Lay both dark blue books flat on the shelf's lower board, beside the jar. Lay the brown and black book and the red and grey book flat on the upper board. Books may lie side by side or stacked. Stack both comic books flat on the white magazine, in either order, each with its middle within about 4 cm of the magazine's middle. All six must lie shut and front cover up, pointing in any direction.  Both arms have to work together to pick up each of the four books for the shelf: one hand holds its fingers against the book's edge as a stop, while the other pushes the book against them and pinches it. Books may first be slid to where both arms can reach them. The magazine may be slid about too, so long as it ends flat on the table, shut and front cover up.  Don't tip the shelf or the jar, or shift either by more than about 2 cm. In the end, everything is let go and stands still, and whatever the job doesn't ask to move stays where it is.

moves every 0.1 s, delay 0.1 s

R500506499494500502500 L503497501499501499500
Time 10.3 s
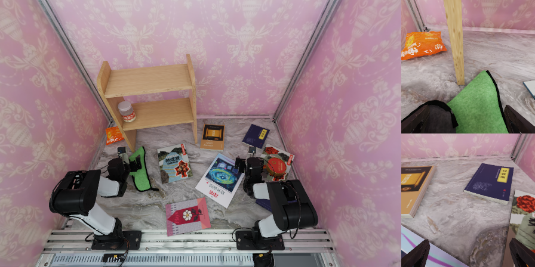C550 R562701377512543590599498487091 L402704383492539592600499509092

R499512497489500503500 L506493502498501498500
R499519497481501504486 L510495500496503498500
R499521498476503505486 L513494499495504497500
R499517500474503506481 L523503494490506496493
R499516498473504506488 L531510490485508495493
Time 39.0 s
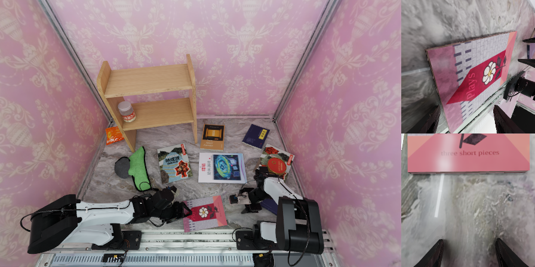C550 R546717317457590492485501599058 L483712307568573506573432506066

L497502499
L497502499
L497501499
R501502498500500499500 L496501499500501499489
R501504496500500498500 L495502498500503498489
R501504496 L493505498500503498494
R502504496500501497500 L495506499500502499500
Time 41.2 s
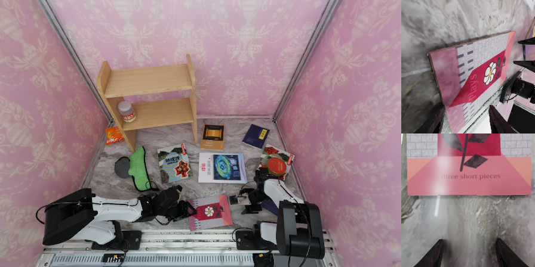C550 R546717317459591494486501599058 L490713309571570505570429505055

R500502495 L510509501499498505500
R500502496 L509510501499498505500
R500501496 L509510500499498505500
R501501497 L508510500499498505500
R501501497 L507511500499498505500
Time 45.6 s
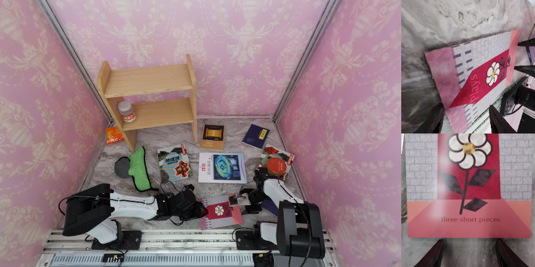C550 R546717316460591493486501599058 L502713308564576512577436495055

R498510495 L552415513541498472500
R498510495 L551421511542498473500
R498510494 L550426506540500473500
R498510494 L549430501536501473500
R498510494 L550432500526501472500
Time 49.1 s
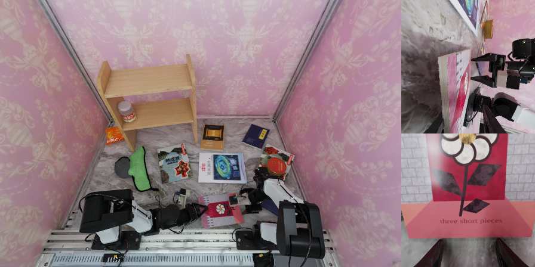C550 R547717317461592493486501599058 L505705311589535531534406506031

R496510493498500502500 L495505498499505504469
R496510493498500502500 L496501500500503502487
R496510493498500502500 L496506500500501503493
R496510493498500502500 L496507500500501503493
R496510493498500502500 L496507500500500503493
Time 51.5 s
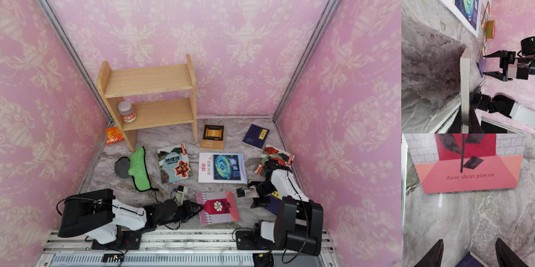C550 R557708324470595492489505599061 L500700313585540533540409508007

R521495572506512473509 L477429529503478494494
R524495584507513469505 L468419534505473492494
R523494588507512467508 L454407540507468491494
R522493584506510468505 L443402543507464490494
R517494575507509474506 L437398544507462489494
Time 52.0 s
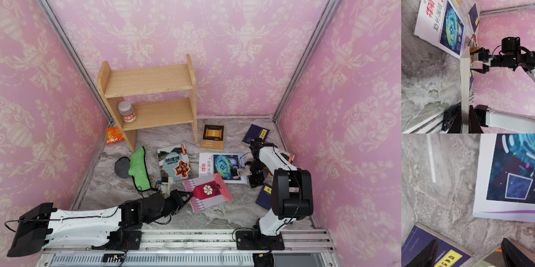C550 R563707353506600494498506600074 L487672322575533557532406512007

R513495566507507480500 L435397541508462489494
R509507543505505487500 L437402540507463490494
R504518527504503493500 L438406539507464491494
R502522512502501497500 L437405537507464490494
R500521509 L436403534507465489494
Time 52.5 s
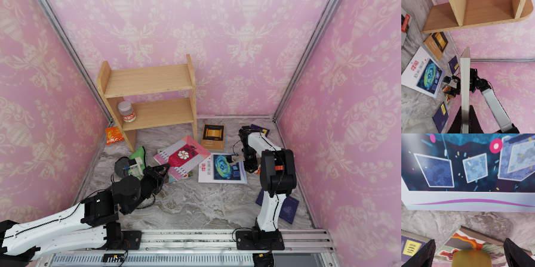C550 R565710368522597496504504600077 L465637338546521586520403513007

R500514507502500500500 L438401532508467488494
R500509506 L440401531509469488494
R499505508 L451410535509476488494
R499503508503500501500 L461418539510482488494
R499503507 L471433552511486489494
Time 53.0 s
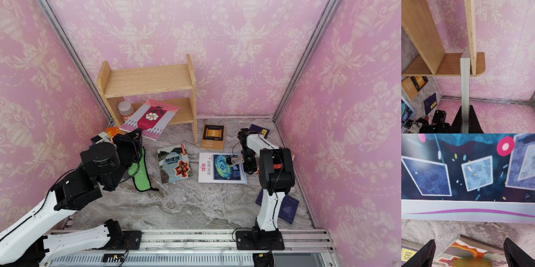C550 R565713367523597495503505600077 L444604354511511599507401511007

R499503507 L481442562512490489494
R499503507 L487457576510492491494
R499503507 L490463584510493492494
R499503507 L490471588509493493493
R499503506 L489474589508492493493
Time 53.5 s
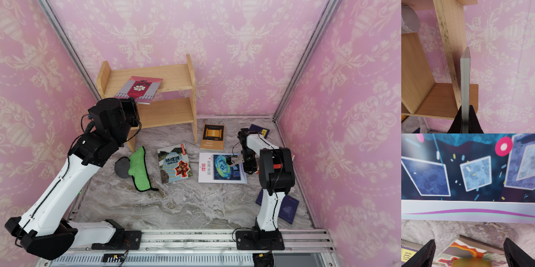C550 R565713368523597496503504600077 L436601388491515598505401515007

R500503504 L490467575512493492493
R500503502 L491462562514493491493
L492471535514495492493
L493479516512497493493
L494487502511498494493
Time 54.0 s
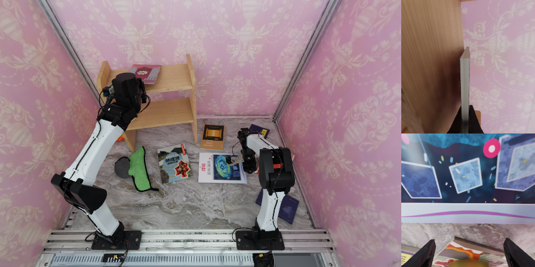C550 R565714369523597498503502600077 L434603413484515598502401515007

L495493499509499495494
L496499499504499498493
L496506500500499502494
L498503500496500506522
L500502499493501510522
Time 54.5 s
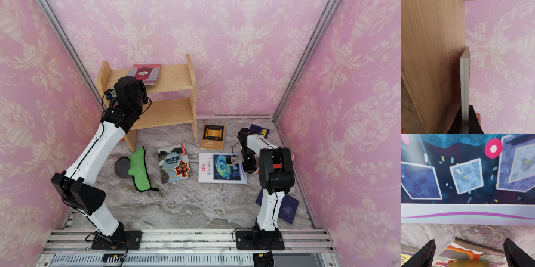C550 R565714369523597497503502600077 L434606414484512598501401513011

L502497497492501514529
L504498498492501516513
L505501499491501519511
L504505499490501522500
L503507495491501520500
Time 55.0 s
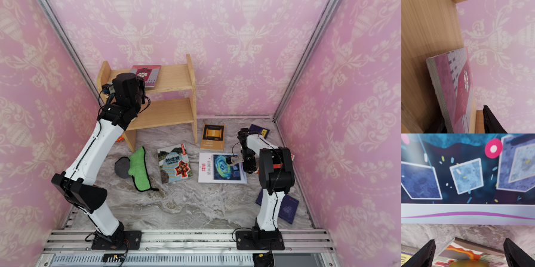C550 R565714369523597497503502600077 L434603412484517597520404520043

L501509491491500517500
L500506487495499509500
L500503482498498502500
L499509473496498501500
L499516467493498502500
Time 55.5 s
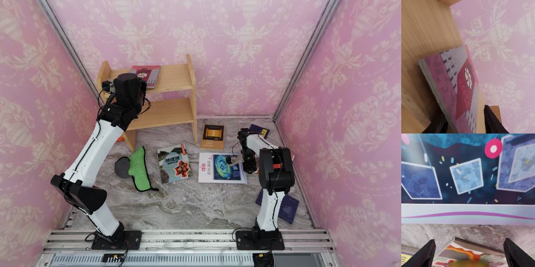C550 R565714369523597497503502600077 L435604408483519597530408523043

L499502469495498501500
L499487474498498499500
L498473484504498497500
L497467489508498495500
R500496502 L497478496507498496500
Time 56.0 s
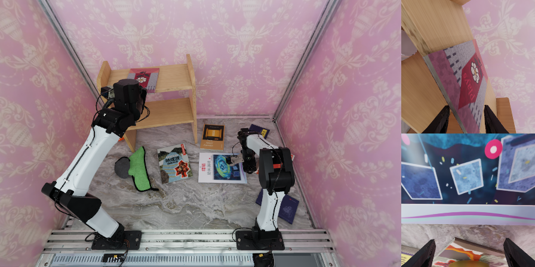C550 R565714369522597497503502600077 L435606401483526595534411530043

R501493503501500501500 L498487501505499497500
R501493503 L498486501506499497500
R500493504 L499486501506499497500
R500492504 L500485501506499497500
R501493504 L500484500506499496500
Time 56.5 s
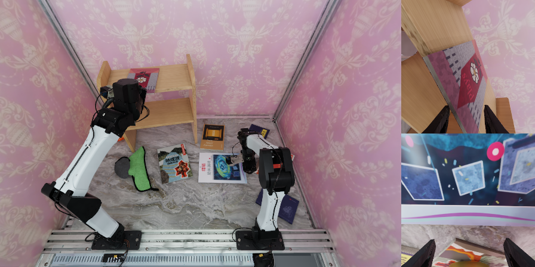C550 R565714369522598497503503600077 L435607401483527595534411531043

R501492504 L500485500506499496500
R501493505 L500484500506499496500
R501493505 L500484500506499496500
R501493505 L500485500506499496500
R501493504 L500484500506499496500
R501492505 L500484500506499496500
R501493504 L500484500506499496500
R501493504 L500485500506499496500
R501494504 L500484501506499496500
R501494504 L499485500506499497500
R501494504 L500485500506499497500
R501494504 L500485500506499497500
R501494504 L499485500506499497500
R501494503 L499485500506499497500
R500496502 L499485500506499497500
R500497501 L499485500506499497500
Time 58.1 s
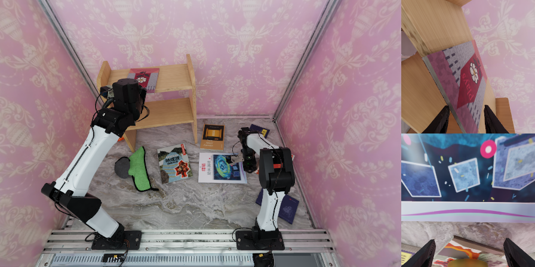C550 R565713370522598497503502600077 L435607401483526595534411531043

R500497501 L499485500506499497500
R500497501 L499485500506499497500
R500497501 L499486500505499497500
R500497501 L499488500504499497500
R500497501 L499490499503499498500
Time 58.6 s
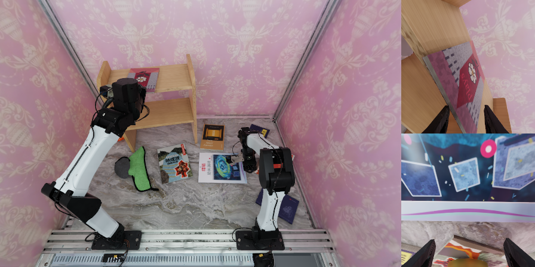C550 R565713370522598497503502600077 L435605401483524596533410529043

R500497501 L499491499503499498500
R500498501 L499492500503499498500
R500498501 L498493500503499498500
R500498501 L498493499502499498500
R500498501 L499494499
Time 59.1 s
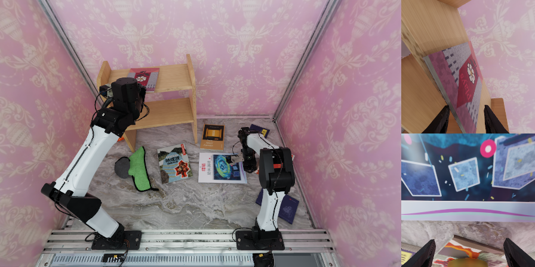C550 R565713370522598497503502600077 L435604401483523596533410528043

R500498501 L499495499
R500498501 L499494499
R500498500 L498495499
R500498500 L499495499
L499495499
L499495499
L499495499
L499495499
L499495499
L499495490503497498500
L499496480504496497500
L500501464503495498500
L502504450503496499500
L504512447500499503500
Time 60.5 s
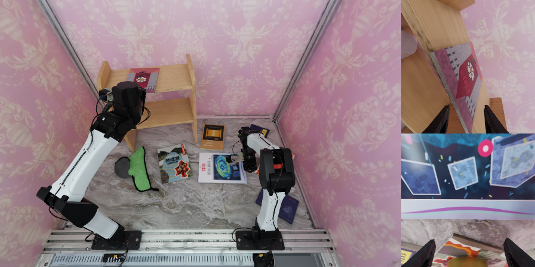C550 R565712370522598498503501600077 L437605393482521596530408526043

L506522450497502507500
L511538466493507511505
L517552480489511515505
L515568495485512519507
L515578504483514523500
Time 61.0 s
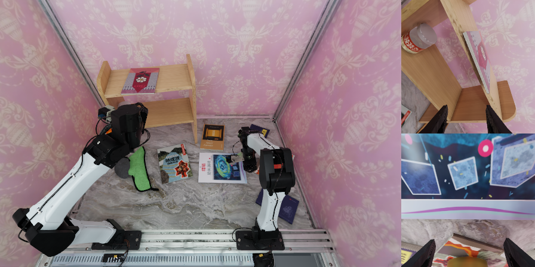C550 R565712370522598498503501600077 L440617379487526596542414529049

L514590506480515526507
L514595505479517527505
L515595503479517528507
L517598503479518528505
L517600502478518528508
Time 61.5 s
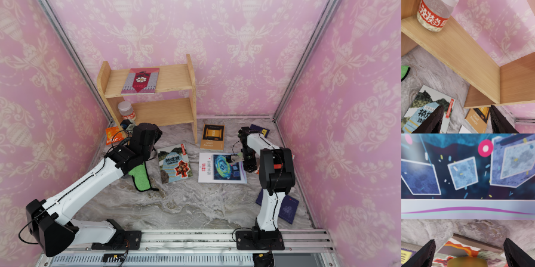C550 R565712370522598498503501600077 L446652380492546588572441537060

L516600500478518528506
L513598499479517528508
L511598498479517527505
L509585504481515524506
L507572511484513521500
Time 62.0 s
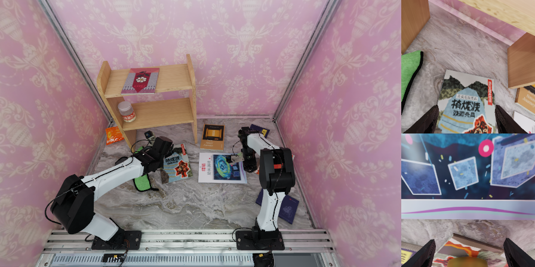C550 R565712370522598498503501600077 L450689382487565575592479534071

L506560522487511517505
L506552531488510514500
L501540543490507510500
L495533547491505508500
L493524549493503505500
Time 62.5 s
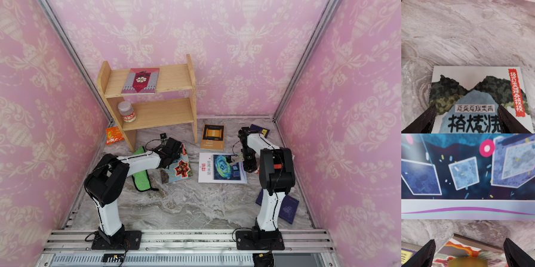C550 R565712370522598498503501600077 L452709395483572567597499526075

L494520548494502504500
L496518536494502503500
L496518524494501503500
L495517509494501503500
L494514501495500503500
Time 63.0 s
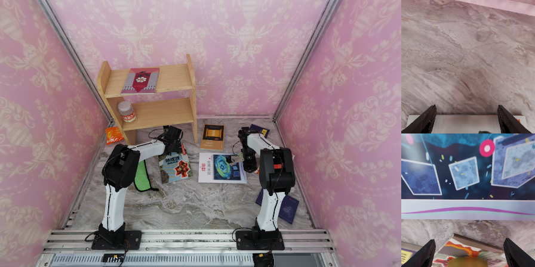C550 R565712370522598498503501600077 L452710413483571568596498526075

L495514493495500503500
L496514491495500503500
L496514491495500503500
L496514491495500503500
L496514491495500503500
L495514491495500503500
L495514491495500503500
L495513492496499502500
L496512492496500502500
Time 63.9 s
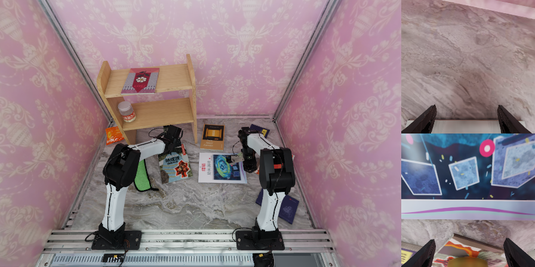C550 R565712370522598498503501600077 L452710413482572567596499526075

L496512493496500502500
L496511493496500502500
L496511493496500502500
L496511494496500502500
L497510494496500502500
L497510494497500502500
L497510494497500502500
L497510494497500502500
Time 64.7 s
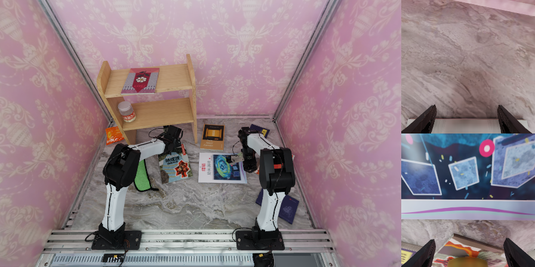C550 R565712370522598498503501600078 L452711413482572567596499526075

L497510494497500502500
L496510494497499502500
L496510494497499502500
L496510495497499502500
L496510501498498501500
L495511507499496501500
L497516509499498501500
L499519510499500501500
L494530500496501502500
L491540492493501502500
L494536487492501502500
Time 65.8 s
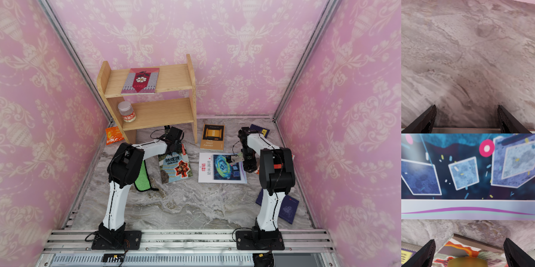C550 R565712370522598498503501600078 L452718414481573566596501527075

L497534481491501502500
L498541468485501502500
L498548456480502503500
L496550445475501502500
L496553434469501501500
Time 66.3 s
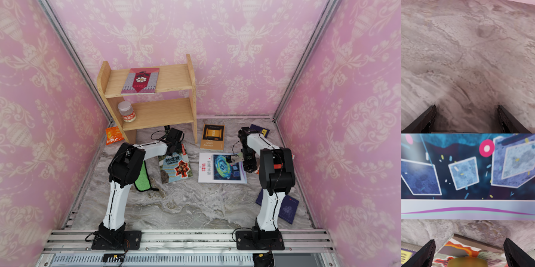C550 R565712370522598498503501600078 L452718415480571567596501527075

L498552429467500501500
L499551426466500500500
L500549422465500500500
L502549417465500500500
L504547414465501500500
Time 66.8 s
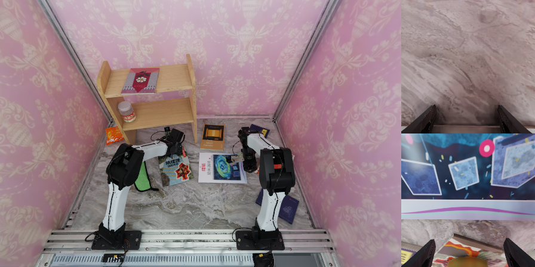C550 R565712370522598498503501600078 L453718407481577560596501528075

L505546411465501500500
L505546410465502500500
L505545410465503500500
L504545411465504500500
L504544411465504500500
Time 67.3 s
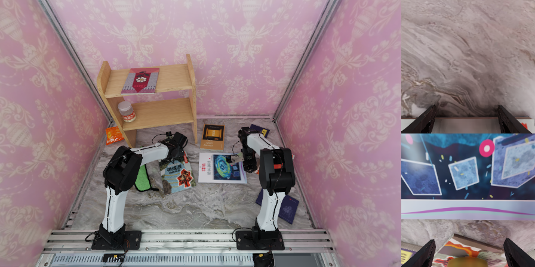C550 R565712370522598498503501600078 L458717395484583553596501527075

L504543411465505500500
L504542410465506501500
L503541410465507502500
L503540410466507502500
L502539411467507502500
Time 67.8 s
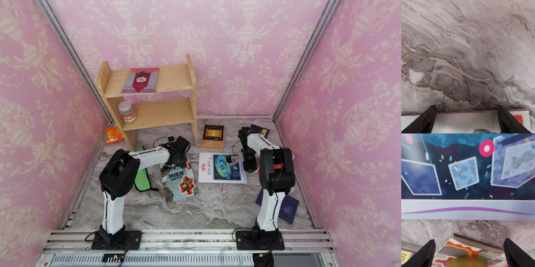C550 R565712370522598498503501600078 L463717384489587548598500522075

L501538412468507502500
L500538413468506503500
L499536414469506503500
L497535415469506503500
L496534415470506503500
